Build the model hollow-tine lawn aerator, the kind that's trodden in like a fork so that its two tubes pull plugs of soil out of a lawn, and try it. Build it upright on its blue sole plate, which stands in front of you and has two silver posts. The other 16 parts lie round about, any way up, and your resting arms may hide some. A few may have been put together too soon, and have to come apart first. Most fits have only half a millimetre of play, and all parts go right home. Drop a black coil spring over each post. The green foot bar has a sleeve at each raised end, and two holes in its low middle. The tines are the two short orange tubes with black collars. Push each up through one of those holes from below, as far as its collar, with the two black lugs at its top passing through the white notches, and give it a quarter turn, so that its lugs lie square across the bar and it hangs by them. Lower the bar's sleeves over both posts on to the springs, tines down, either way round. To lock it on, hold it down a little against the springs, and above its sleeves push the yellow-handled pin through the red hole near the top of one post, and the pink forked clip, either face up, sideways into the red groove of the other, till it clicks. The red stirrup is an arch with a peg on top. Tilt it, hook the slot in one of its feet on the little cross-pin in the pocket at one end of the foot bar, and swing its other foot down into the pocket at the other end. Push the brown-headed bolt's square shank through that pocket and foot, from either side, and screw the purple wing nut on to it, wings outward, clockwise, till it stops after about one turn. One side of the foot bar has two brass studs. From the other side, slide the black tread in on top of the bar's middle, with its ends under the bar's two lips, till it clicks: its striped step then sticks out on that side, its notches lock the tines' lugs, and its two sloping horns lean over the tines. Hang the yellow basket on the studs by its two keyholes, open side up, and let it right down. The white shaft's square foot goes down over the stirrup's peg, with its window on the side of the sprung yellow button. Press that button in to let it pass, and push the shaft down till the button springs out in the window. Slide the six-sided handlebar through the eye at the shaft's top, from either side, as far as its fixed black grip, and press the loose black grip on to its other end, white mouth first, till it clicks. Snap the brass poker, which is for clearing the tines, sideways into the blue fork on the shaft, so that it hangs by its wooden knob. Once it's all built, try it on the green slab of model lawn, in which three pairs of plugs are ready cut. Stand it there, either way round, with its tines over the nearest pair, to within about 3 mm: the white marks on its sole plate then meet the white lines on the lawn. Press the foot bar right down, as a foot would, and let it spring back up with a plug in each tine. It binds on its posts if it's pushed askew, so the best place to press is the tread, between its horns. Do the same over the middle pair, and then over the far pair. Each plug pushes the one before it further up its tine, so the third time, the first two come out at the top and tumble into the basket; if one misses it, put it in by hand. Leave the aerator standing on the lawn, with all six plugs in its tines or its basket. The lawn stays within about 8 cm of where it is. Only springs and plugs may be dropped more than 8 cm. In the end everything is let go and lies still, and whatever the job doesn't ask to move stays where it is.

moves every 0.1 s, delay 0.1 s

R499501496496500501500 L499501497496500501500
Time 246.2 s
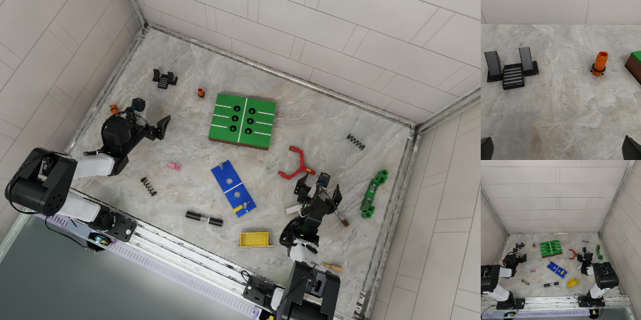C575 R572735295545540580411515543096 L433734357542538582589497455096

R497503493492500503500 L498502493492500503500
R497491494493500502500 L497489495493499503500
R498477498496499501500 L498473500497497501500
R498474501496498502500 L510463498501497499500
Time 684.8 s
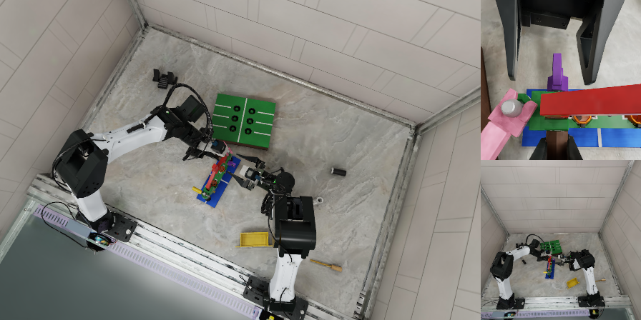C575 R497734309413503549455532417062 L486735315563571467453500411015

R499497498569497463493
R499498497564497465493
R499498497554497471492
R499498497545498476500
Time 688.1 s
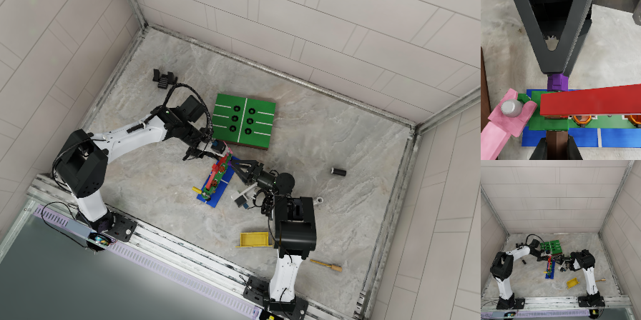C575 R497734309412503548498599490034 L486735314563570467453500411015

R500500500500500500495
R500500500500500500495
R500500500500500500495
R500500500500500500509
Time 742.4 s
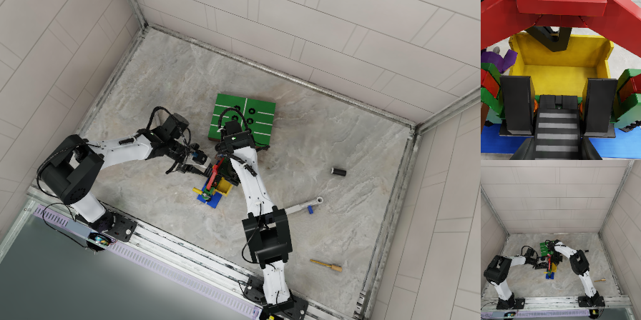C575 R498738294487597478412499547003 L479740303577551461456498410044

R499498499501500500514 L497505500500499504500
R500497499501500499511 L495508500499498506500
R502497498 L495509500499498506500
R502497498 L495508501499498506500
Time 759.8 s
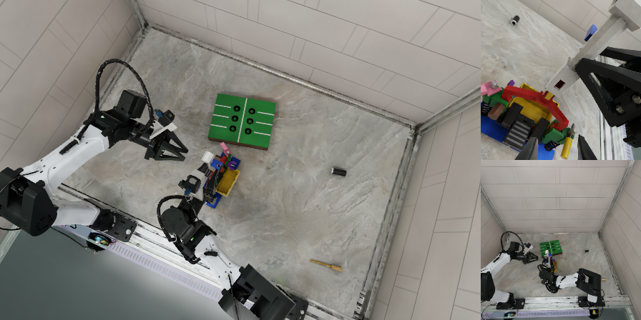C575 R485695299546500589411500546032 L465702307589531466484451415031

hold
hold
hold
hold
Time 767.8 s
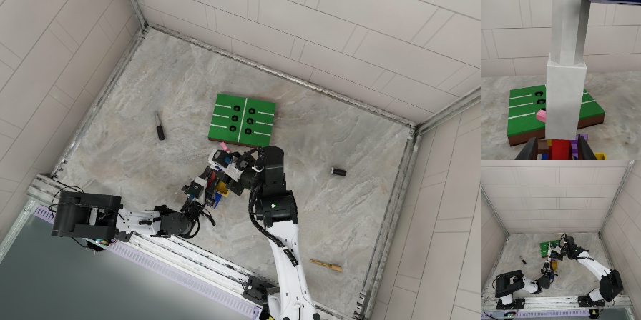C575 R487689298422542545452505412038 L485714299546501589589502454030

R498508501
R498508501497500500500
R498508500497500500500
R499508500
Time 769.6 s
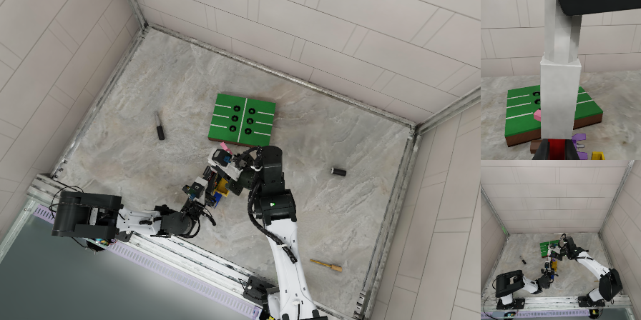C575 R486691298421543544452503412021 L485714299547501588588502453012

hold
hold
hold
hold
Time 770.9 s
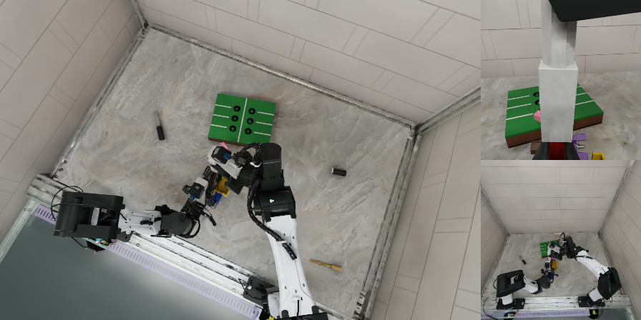C575 R486692299422546542452500412021 L485714299547500588588502453012

R498501500
R498504499499500498490
R499506499
R500508499
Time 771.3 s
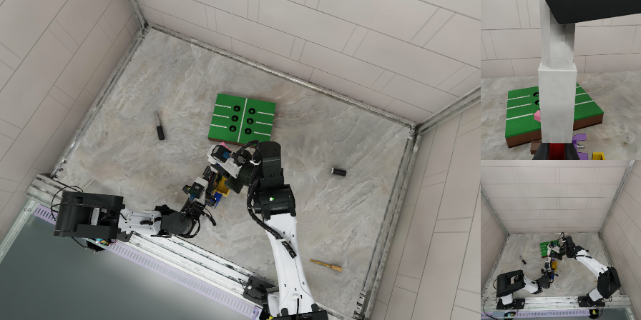C575 R486692299422546542452499412021 L485714299547500588588502453012

R500508499
R500508499
R500508499
R500508499
R500508499
R500508499
R500508499
R501508499497501498490
R501507499497501498490
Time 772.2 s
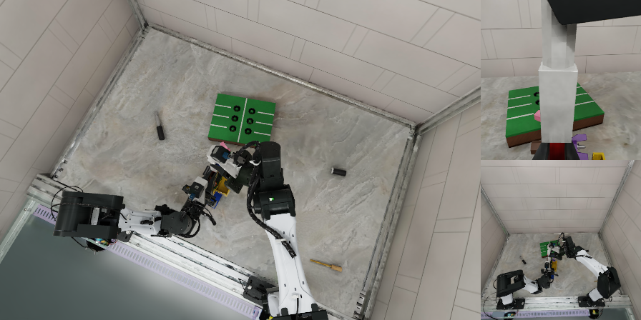C575 R486692299421546542453500412021 L485714299546500589589502454012

R500507498497501499490
R500507498497501499490
R501507498497501499490
R501507498497501499490
R501506498496501499490
R500507498496501499490
R501506498497501499490
R501506499497501499490
R501506498496501499490
R501506498496501499490 L500499499500501500519
R501506498497501499490 L500499499500501500519
R501506498496501499490 L500499499500500500515
hold
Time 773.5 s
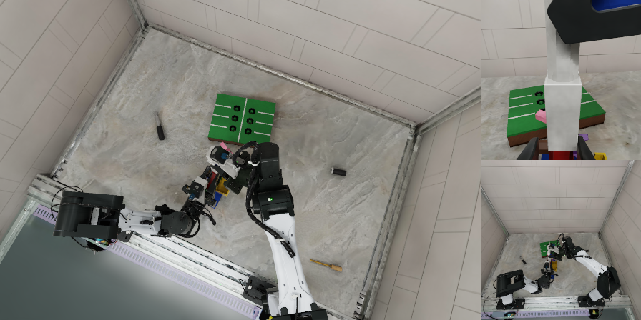C575 R486694299423548542452500412021 L485714300546500589589502454029

R501498500
R501497500
R501496501
R500496500
R500496500
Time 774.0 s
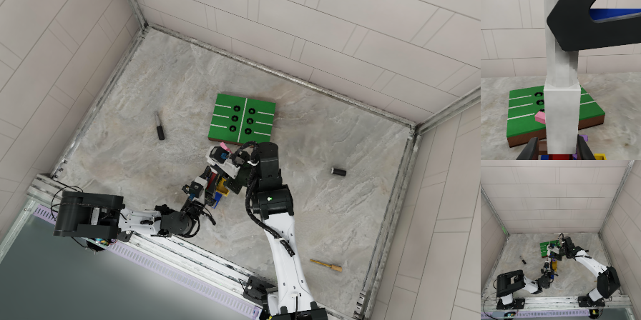C575 R485694299423548542452500412021 L485714300546500589589501454029

R500497500
R500497500
R499497499
R499497499
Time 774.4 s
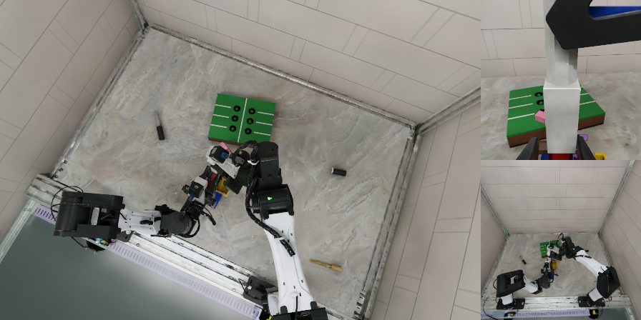C575 R485694299423548542452500412021 L485714300546500589589502454029

R499497499
R499497499
R499498499
R499498499
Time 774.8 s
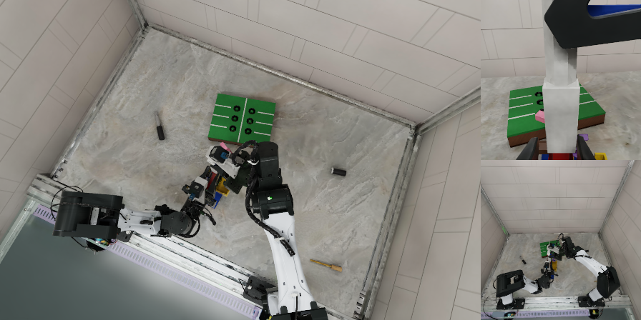C575 R485694299423549542452500412021 L485714300546500589589502454029

R499498499
R499498499
R499498499 L496500490500504501500
L491500481500507501500
L487502475500509502500
L486505475500509503500
L490506485500506503500
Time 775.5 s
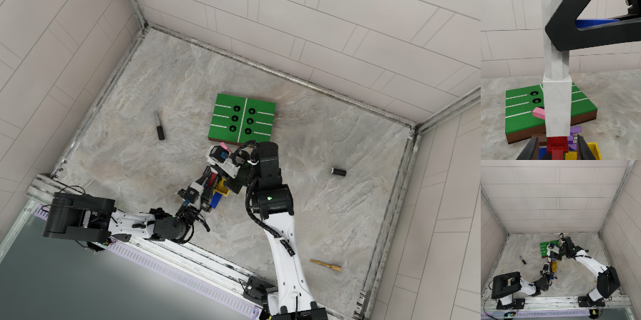C575 R485694299423549542452500412021 L483712294551500586586502449029

L494506493500503502500
L496506498
L497507499
L497507499
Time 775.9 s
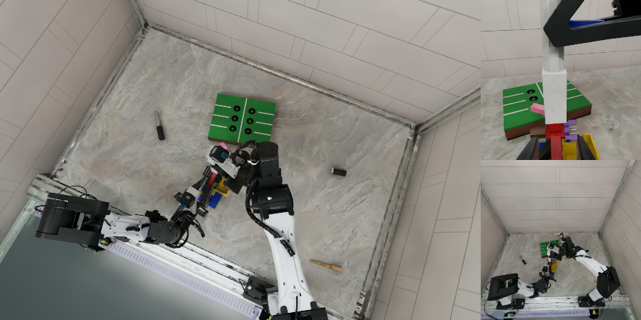C575 R485694299423549542452499412021 L482712292554500584584502446029

L497507499
L498506499
L499504499
L500502499
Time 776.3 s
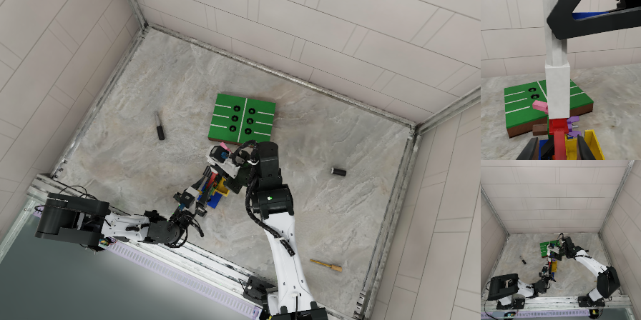C575 R485694299423549542452499412021 L481713292554501584584503446029

L501502499
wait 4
R500500500501500501490
R500500501501502501490
R500502501
R500503501501503501490
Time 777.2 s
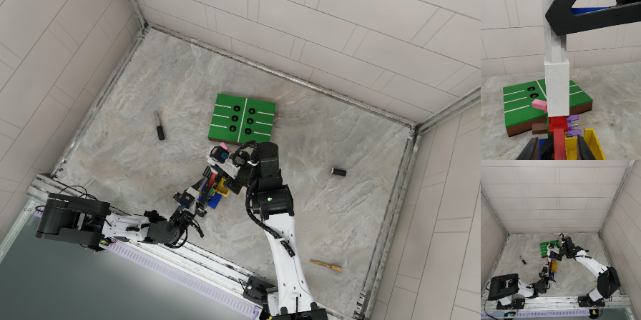C575 R486694299423548542452499412021 L481714292555501584584504445029

R500504502500503501490
R500506502500504501490
R501508503500503500490
R502510504
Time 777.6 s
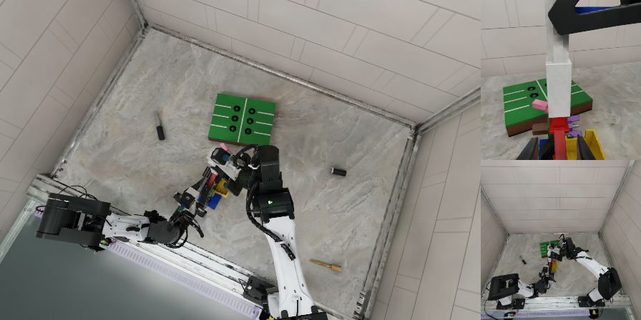C575 R486694298423547543450499413021 L481714292555501584584504445029

R502513506498503499490
R503515507498503499490
R502517505498503499490
R500520502497502498490
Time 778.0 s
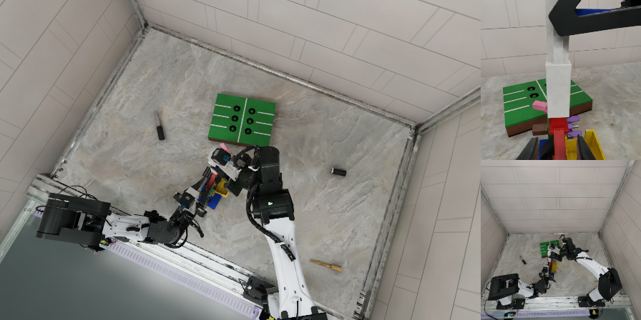C575 R486694298423546544450499414021 L481714292555501584584504445029

R501520502497502498490
R502519502496502498490
R502518503496502498490
R502518503496502498490
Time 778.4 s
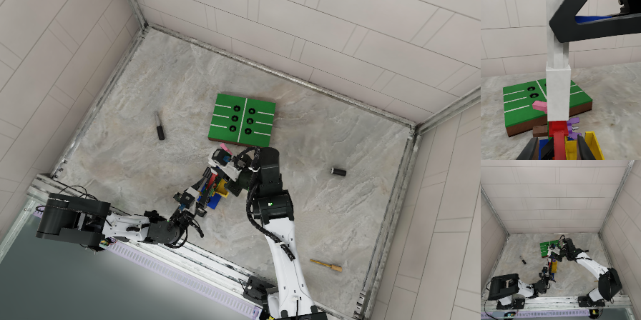C575 R486695298423545545449499414021 L481714292555501584584504445029

R502518503496502498490
R502518503496502498490
R502516503497502498490
R501513504498501498490
R501513503
R501513504
R501513504498501498490
R501513504
R501513504498501498490
R501513504498501498490
R501512503
R502512503498502498490
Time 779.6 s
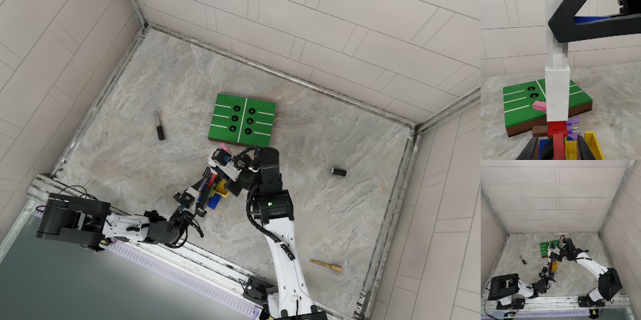C575 R486695299422545544450499414021 L481714292555501584584504445029

R502512503498502498490
R502512503498502498490
R503512503498502497490
R503512503498502497490
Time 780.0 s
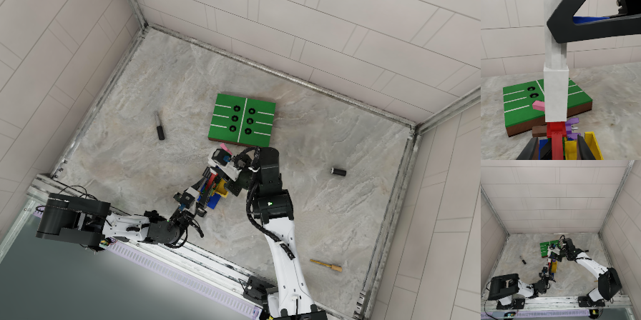C575 R485695299422545544450499413021 L481714292555501584584504445029

R503512503498502497490
R502509502498503496490
R501507502498505495490
R499502500499504495490
R497496499500503496490
R498497500500503496490
R499498500500502497490
R500499500501502498490
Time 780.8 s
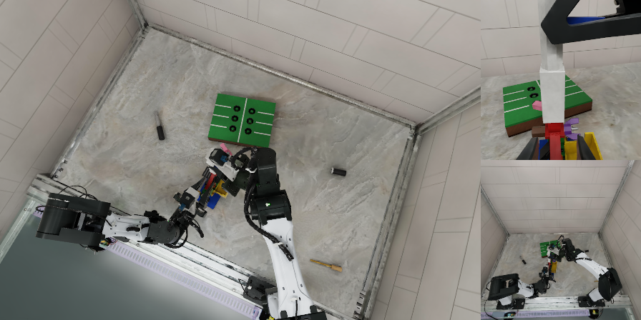C575 R485695299424546545449499414021 L481714292555501584584503445029

R501500500502502498490
R501502500
R501504500499502498490
R501506500500502498490
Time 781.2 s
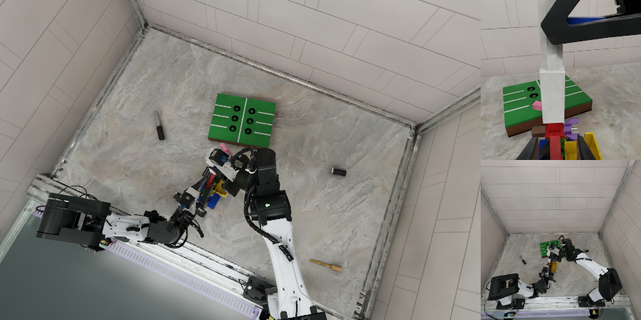C575 R485695299424546546448500414021 L481714292555501584584503445029

R501507500501502499490
R501509500500502498490
R500510500499501497490
R501511501499501497490
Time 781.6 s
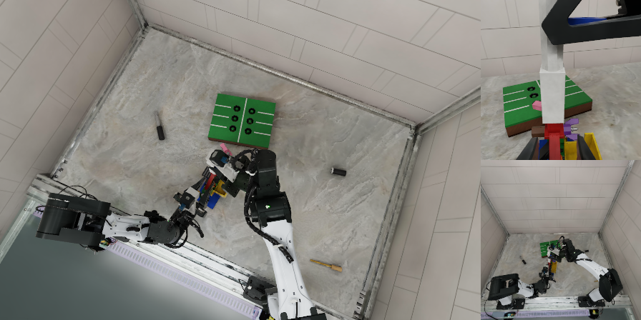C575 R485695298424545547448500415021 L481714292555501584584503445029

R501513501
R501514501499501497490
R500516500499501497490
R500515500499501497490
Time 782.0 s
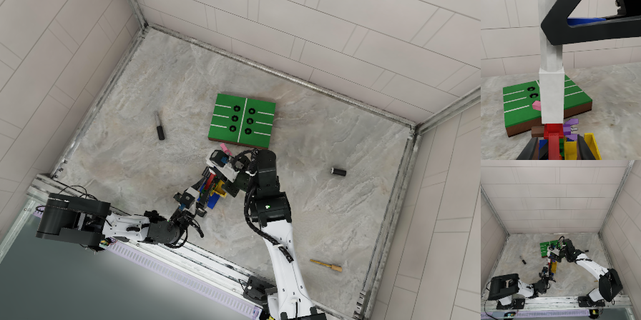C575 R484695299423544547448500415021 L481714292555501584584503445029

R500515500498501496490
R500515499498501496490
R501515499498501496490
R501515499498501496490
R501515499497501496490
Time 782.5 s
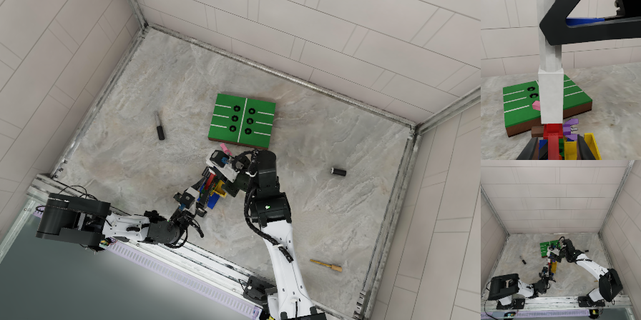C575 R484695299423543547448500415021 L481714292555501584584503445029

R501515499497501496490
R501515499497501496490
R501515499498501496490
R500515499498501496490
R501515499498501496490
R501515499497501496490
R501515499497501496490
R500516499494502494490
R499516499490503492490
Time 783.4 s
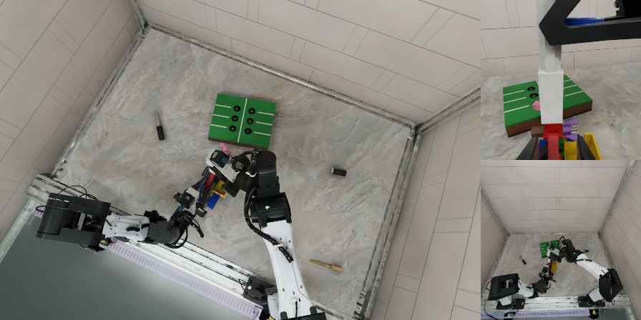C575 R484695299423543547448500415021 L481714291555501584584503445029

R500516499492503493490
R502512498496502495490
R505508495499502499490
R506508495499502501490
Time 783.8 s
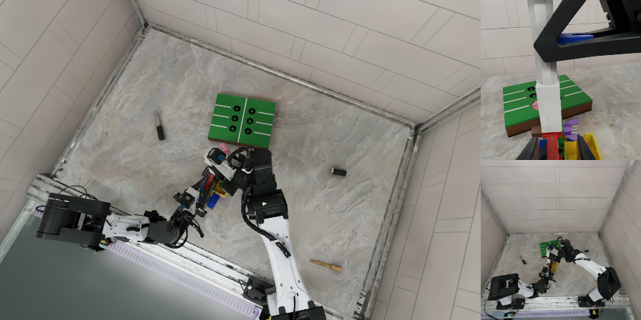C575 R484699300425548547446499416021 L481714291555501584584503445029

R506507496
R505506497496502502490
R502507497494501499490
R501508497493501497490
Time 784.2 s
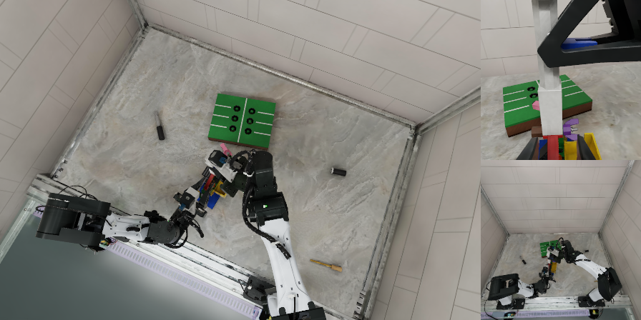C575 R484699299425546548446499416021 L481714291555501584584503445029

R500509497493501495490
R501510497494501494490
R502512496496501495490
R504512495498501496490
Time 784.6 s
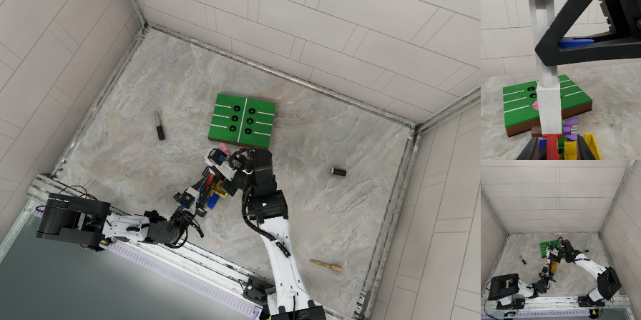C575 R484699300425547547446499416021 L481714291555501584584503445029

R505513495498502499490
R506514495499502501490
R506515496497502501490
R505515498495501500490
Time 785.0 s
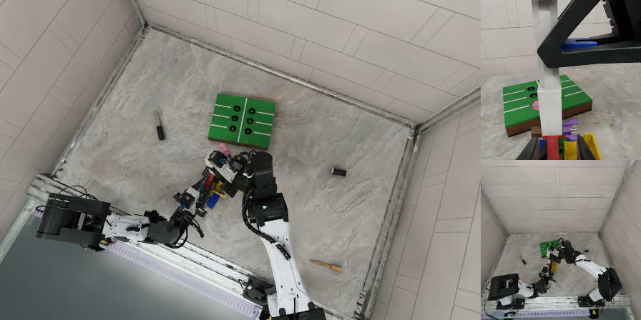C575 R484699299425545548446500416021 L481714291555501584584503445029

R503516499493501497490
R501517500492501495490
R501516499493501495490
R501516497494501496490
